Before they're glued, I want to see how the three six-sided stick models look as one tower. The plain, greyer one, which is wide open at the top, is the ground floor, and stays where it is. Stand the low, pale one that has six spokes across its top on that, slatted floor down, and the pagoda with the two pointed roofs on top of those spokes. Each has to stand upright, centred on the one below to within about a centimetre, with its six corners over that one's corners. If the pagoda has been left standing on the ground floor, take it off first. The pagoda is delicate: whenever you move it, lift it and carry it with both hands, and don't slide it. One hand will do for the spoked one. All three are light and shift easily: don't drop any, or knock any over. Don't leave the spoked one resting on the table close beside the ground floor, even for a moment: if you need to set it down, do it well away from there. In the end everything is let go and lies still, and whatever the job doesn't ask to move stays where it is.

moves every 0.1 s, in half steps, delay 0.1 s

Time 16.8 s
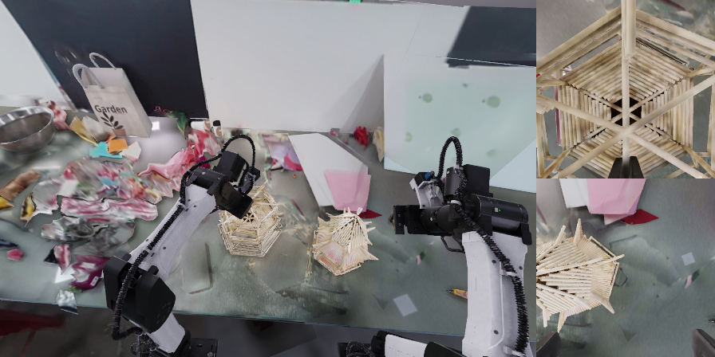C550 R598639334501588547600499500094 L484661357524591534581500441005

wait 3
L500496500
L501492502
L502490506
L501490510
L502492512
L502496512
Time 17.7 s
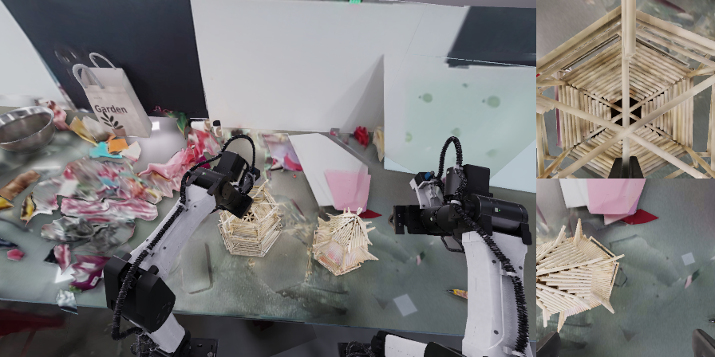C550 R598639334501588547600499500094 L484661357525591535581500441005

L501502510
L501506510
L501506510
L501506510
L501506510
L501506510
L501504510
L501504510
L500502506
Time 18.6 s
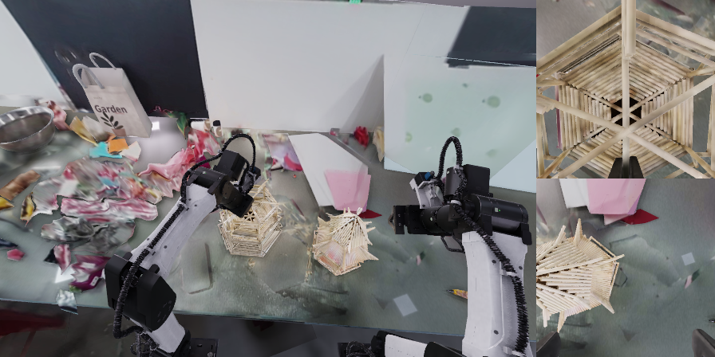C550 R598639334501588547600499500094 L484661358525591534581500441005

hold
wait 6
L498502499
L499504498
L499504498498500501528
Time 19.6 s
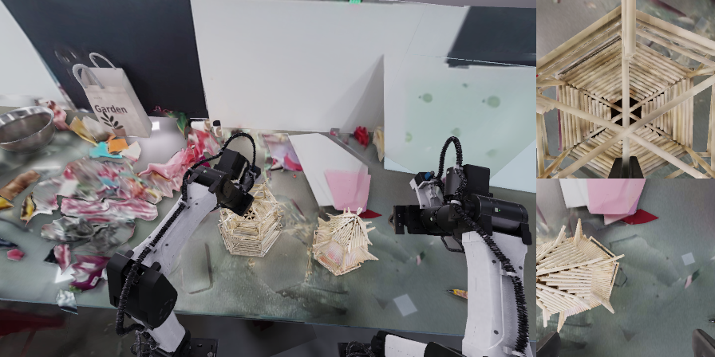C550 R598639334501588547600499500094 L484661359525590535581500442005

L499504498500500500528
L499504498498500501517
L498506499
L499506498
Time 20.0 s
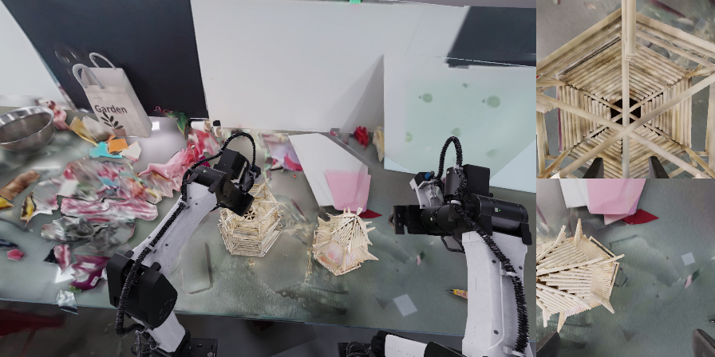C550 R598639334501588547600499500094 L485661359525590535581500441032

L499506498
R484506494496504499460 L497496497
R467510489491506498460 L496486495
R447522476486512496467 L493460492
R439532464481520493487 L492440486
